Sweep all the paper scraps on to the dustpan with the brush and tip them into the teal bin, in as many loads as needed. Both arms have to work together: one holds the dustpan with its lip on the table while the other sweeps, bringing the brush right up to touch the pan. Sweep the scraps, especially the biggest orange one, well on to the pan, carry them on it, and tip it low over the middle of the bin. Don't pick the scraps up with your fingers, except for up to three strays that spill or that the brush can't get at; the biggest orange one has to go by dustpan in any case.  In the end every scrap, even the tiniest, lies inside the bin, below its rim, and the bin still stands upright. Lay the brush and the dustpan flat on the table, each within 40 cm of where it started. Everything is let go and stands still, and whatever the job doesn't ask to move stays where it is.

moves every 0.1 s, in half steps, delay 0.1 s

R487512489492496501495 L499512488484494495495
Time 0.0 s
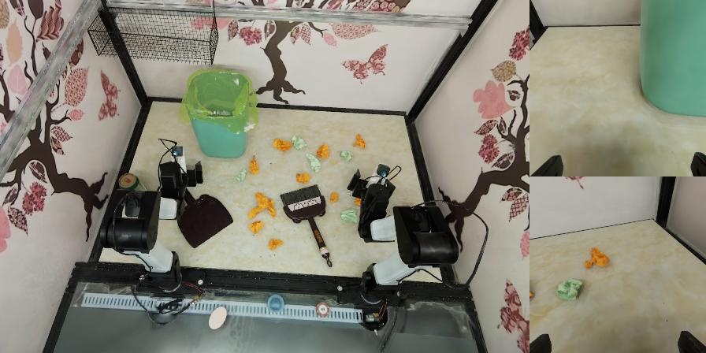C560 R595724380529527592595506469091 L430727396497541591600506500092

R474524478482494501495 L501526478467488488495
R449528463472488502484 L502524464449480481486
R429528453466484502487 L503510458438474476488
R406514444462478503482 L508498443424468469487
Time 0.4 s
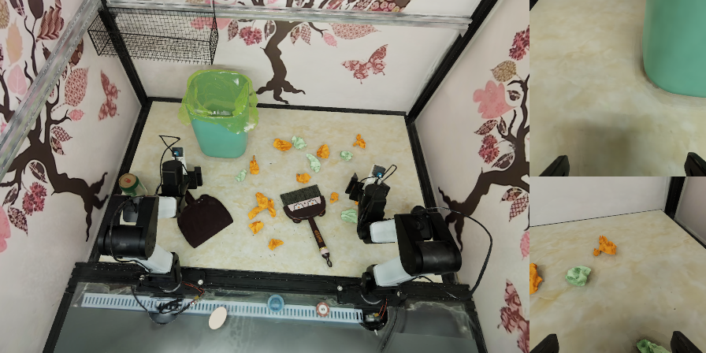C560 R587725377521533592597504476075 L431729393496557582600500505078

R392508437458474501488 L511500427411464464493
R383506424458468499494 L516514407399458465500
R384508416460466497500 L519528391394454467500
R401540392457466491500 L520540374392452471500
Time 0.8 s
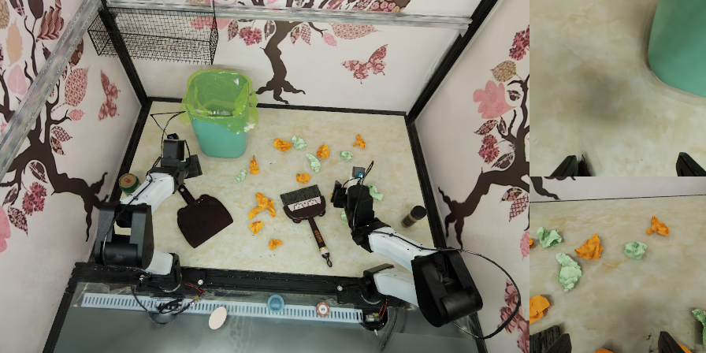C560 R566721368500546589600504498064 L432725390496582557597489523071

R418564379455468485500 L517542363392448477500
R440568384463472482494 L513530363403450484494
R459564394469476484494 L509520371413452490494
R479552419477484485493 L505514389427458493493
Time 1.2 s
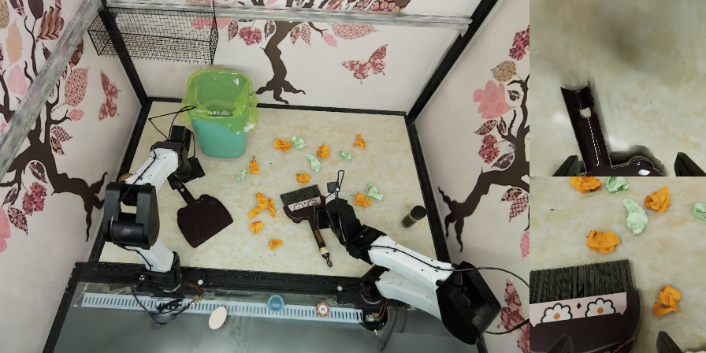C560 R549729349481563576597500524058 L434732375497599511587497550065

R490542439483490487500 L500510408437464494500
R494520468492494495500 L487506451470476496500
R493504488496494502500 L475502488496486498500
L476498496504490500500
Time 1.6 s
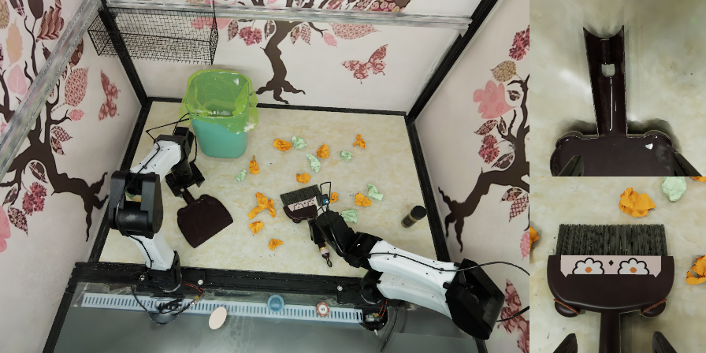C560 R546732344478567571595499530055 L432734371498600499581502559062

L483498491
L495494488
L497494484
L497494482
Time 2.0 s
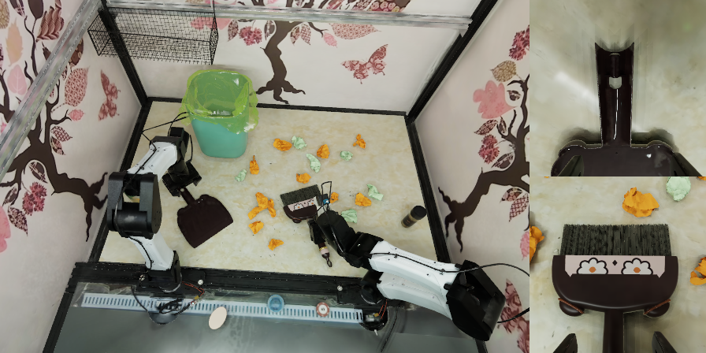C560 R546731344476567571595501531055 L432734372498600501580501560062

L497494480494500500500
L497494482494500500500
L497498484
L497500486494498500500
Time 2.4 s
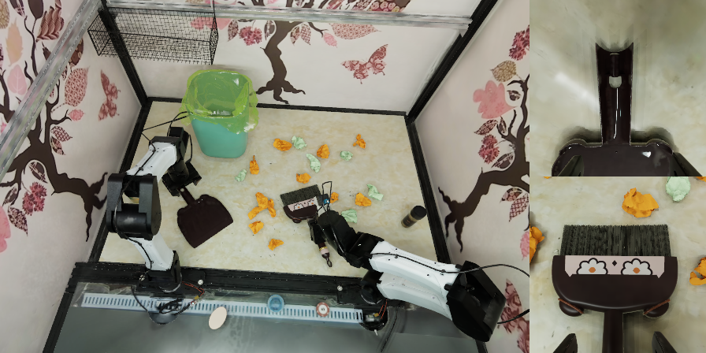C560 R546732344476567571595501531055 L431733371498600501580501560062

L497502490
L498500494
hold
hold
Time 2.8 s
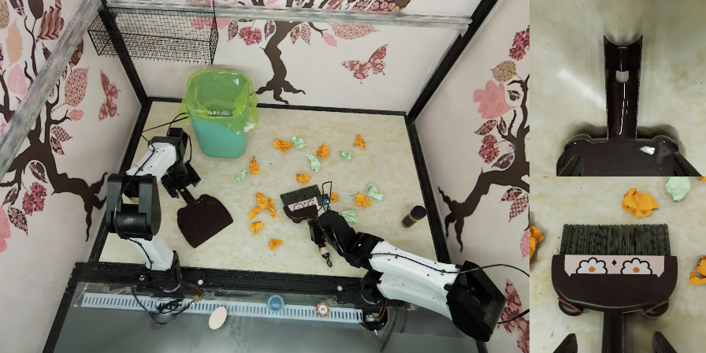C560 R546732344477567571595501531055 L431733370498600499580502560062

hold
hold
L496516506502504500500
L495534508504506500500
L491554511504506500500
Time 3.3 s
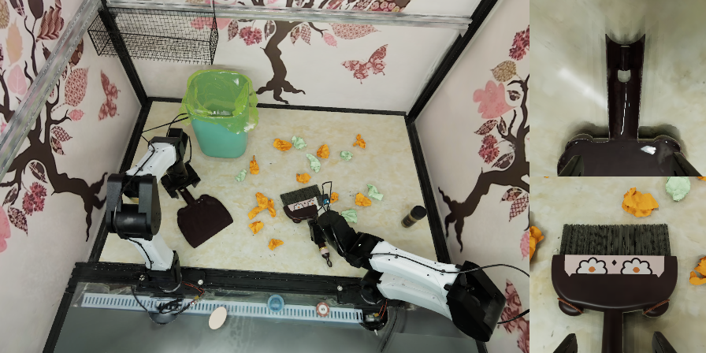C560 R546732344477567571595501531055 L431735369498600499580502560062

L493568516506504500500
L495568516504502500500
L499566514
L501550514502502498500
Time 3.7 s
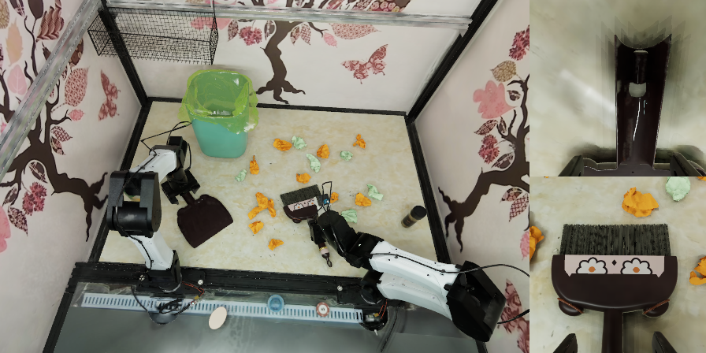C560 R546732344477567571595501531055 L429744368498600498581503559062

L503538512
L503520514502500498484
L505508516502498500484
L505504514502498500460
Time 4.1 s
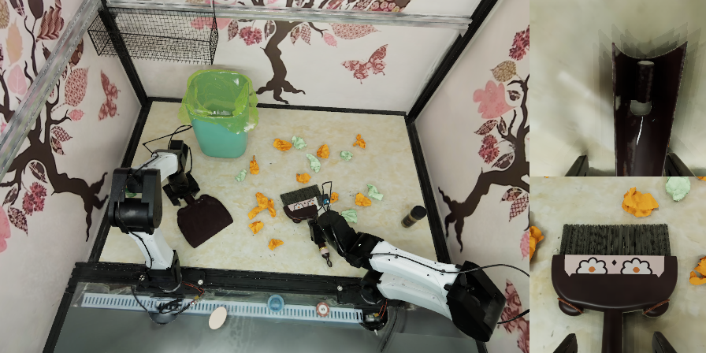C560 R546732344477567571595501531055 L429746368498600499581502559040

L505504514502500500460
L505504514502500500468
L505504514502500500471
L505504514502500500471
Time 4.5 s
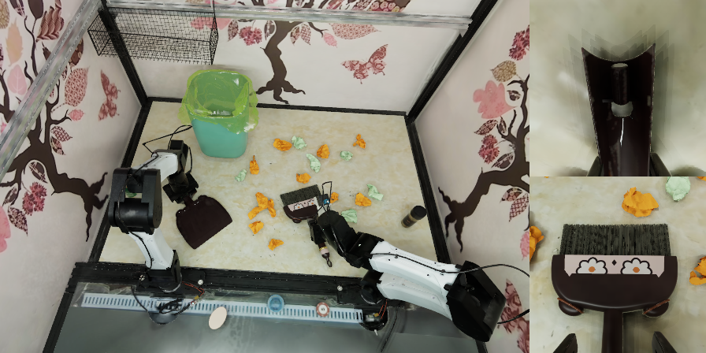C560 R546732344477567571595501531055 L429746368498600499581502559030

L503504514502498500471
L503504514
L503504512
L503504508
L500504504
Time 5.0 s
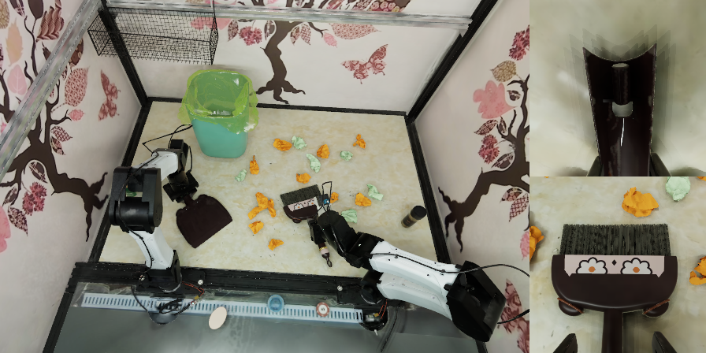C560 R546732344477567571595501531055 L429746369498600499580502560030

L500504504
L500504504
L500504504
L500504502
L500504502
L500504502
L502476502
L502446502502498498490
L495448492502480498490
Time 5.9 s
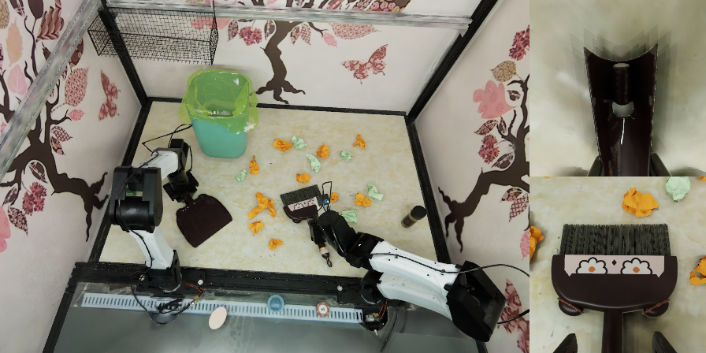C560 R546732344477567571595501531055 L429745370498600500580502560030

L491458479500462498490
L483474457498438498490
L476486447496420498490
L472492438496406498490
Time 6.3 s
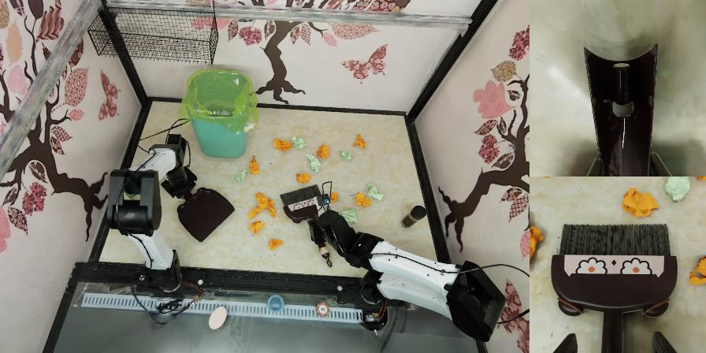C560 R546732344477567571595500531055 L428741369498600501564500577030

L474492438496400498490
L480490437498398498490
L486490439500398498490
L492492434498398498490
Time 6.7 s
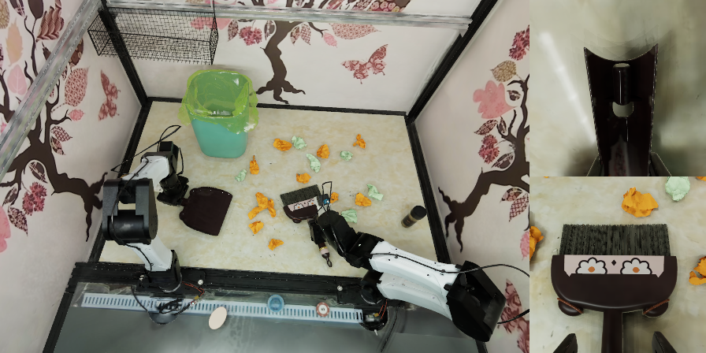C560 R546732344477567571595500531055 L424742360498600499521501598030

L496494434498398498490
L506494437498406498490
L514494437496414498490
L515498451498434498490
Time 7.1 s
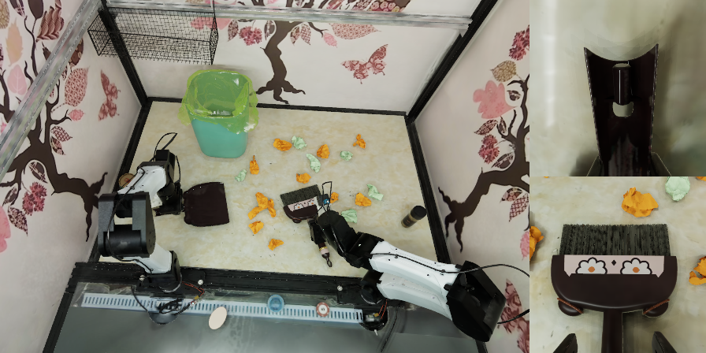C560 R546732344477567571595500531055 L425741351498600500471500596030

L515502461498452498490
L510516465494472498490
L506528470492486499490
L499526482494494500490
